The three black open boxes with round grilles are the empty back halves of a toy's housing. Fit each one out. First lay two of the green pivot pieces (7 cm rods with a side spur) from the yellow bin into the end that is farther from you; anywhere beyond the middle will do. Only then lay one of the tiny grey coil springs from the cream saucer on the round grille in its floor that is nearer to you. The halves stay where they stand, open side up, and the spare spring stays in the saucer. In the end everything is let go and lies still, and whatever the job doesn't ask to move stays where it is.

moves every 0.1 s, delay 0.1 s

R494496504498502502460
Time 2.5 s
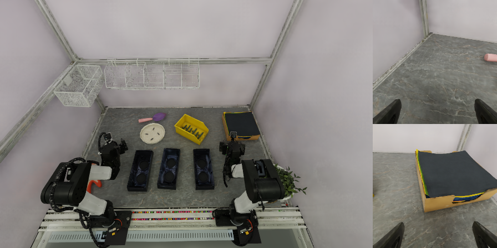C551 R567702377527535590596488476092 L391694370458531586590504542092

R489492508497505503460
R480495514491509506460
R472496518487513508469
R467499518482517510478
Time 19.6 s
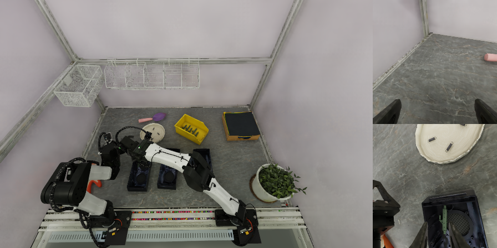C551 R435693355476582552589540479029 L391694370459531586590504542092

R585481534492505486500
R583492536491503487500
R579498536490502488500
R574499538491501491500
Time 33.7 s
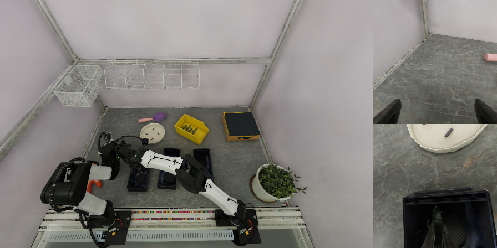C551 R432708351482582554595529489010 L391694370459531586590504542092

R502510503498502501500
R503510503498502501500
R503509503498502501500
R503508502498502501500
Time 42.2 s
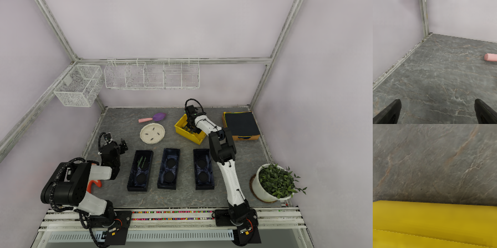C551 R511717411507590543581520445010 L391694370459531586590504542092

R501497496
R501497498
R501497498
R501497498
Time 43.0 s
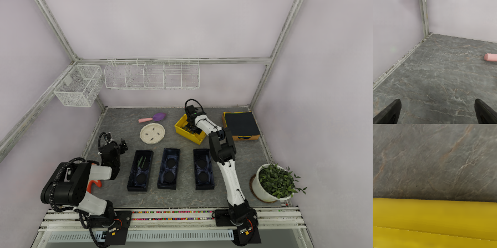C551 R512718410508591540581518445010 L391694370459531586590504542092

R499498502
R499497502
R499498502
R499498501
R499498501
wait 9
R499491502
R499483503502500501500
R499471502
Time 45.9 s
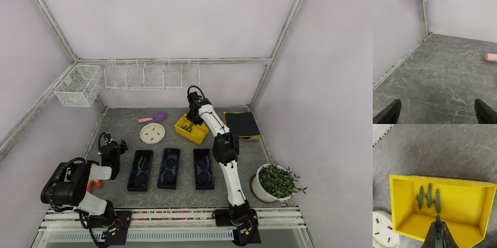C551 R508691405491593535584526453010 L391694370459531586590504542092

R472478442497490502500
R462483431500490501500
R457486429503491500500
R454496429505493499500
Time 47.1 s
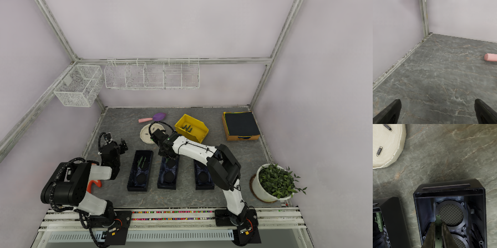C551 R471703353488593534596520480010 L391694370459531586590504542092

R503535512501501499500
R504521510
R505516506
R507516502500500497500
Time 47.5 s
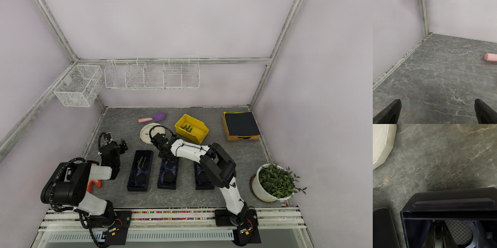C551 R470711355487593535595521479010 L391694370459531586590504542092

R508516500499500496500
R509516499498500495500
R508514499499500495500
R507509500499500497500
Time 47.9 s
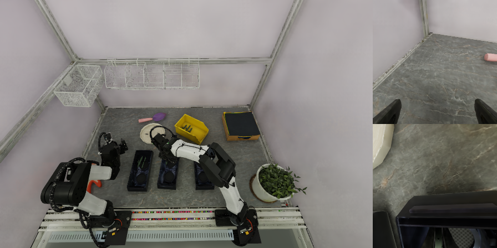C551 R470713355487593535596521479010 L391694370459531586590504542092

R505503500
R502499502
R500498501
hold
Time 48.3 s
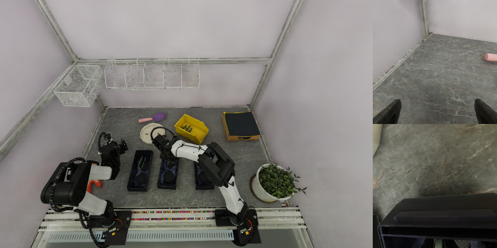C551 R472715355489593534596518479010 L391694370459531586590504542092

hold
hold
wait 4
R499496500500500500512
R498494500499500500512
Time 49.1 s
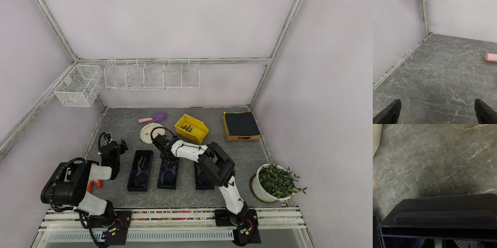C551 R472715355490593534596518479011 L391694370459531586590504542092

R496477498500500502509
R495460496502500503500
R505447499503503501500
R514436504503505500500
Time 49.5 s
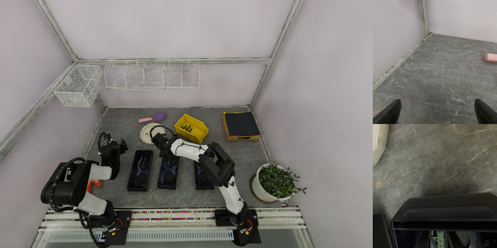C551 R471712356490593534596518479021 L391694370459531586590504542092

R525435517504506498509
R535442528503506495509
R546458544502507493505
R551469555500506493500
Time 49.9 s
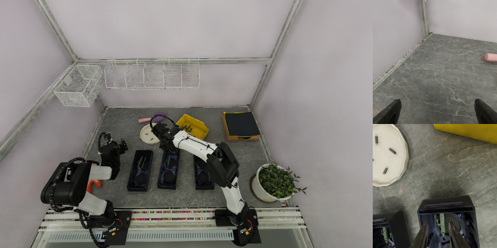C551 R475694363492592539595519475029 L391694370459531586590504542092

R548485562499505494500
R544501563498504494500
R538518563498503496500
R533525564500502498500
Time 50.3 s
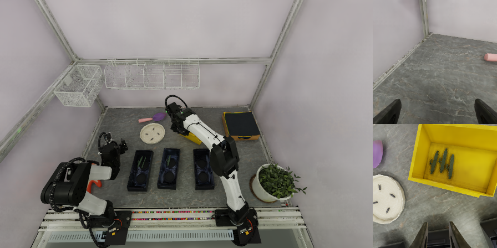C551 R491687387499590543592518465029 L391694370459531586590504542092

R526538555501502500500
R519547547501502502500
R509546534502501503500
R502542528502500504500
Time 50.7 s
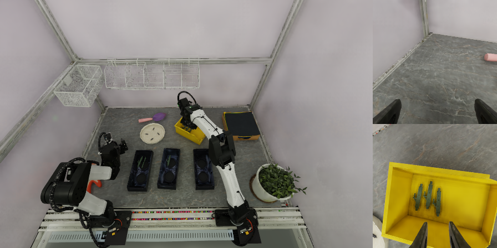C551 R504699405506590543590514458029 L391694370459531586590504542092

R496533518503499504500
R494525513503499504500
R494516508502498503500
R493509506502498503500
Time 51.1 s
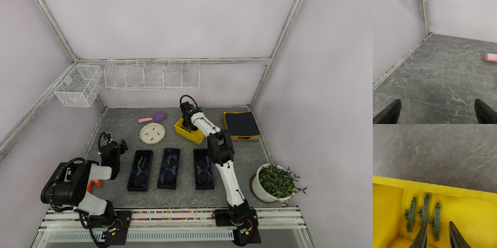C551 R505709409505590544589515458029 L391694370459531586590504542092

R494506504501498503500
R495506502
R496506500
R496506500
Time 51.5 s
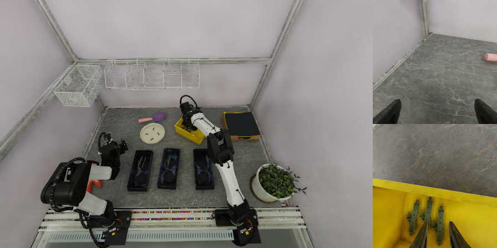C551 R504709411504589546589517459029 L391694370459531586590504542092

R497506499
R498504500
R499503500
R500502500
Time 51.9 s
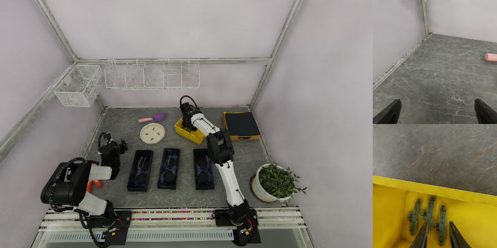C551 R503710410502589546590518460029 L391694370459531586590504542092

hold
hold
hold
R503496500497503501500
R505490500495506504500
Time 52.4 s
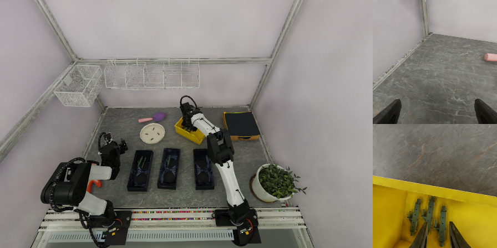C551 R503710411502589545590519460029 L391694370459531586590504542092

R505496500495506504500
R504501497496505503500
R502508495497503501500
R500511494
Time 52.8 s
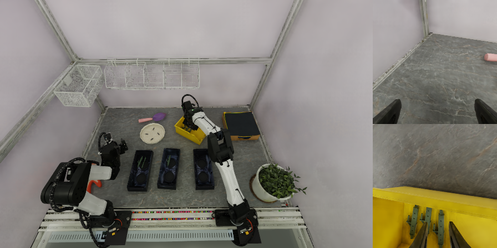C551 R505710412501590543587520456029 L391694370459531586590504542092

R500512495498501500500
R498511498499500500500
R497504500
R497501501
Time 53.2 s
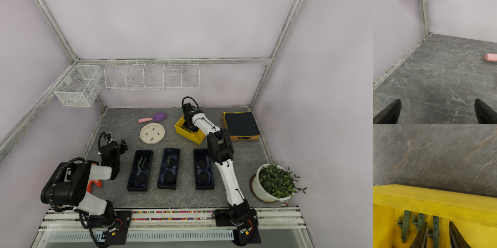C551 R505714410502591540588518455029 L391694370459531586590504542092

R498499500
R498499500
R498499499
R498499499
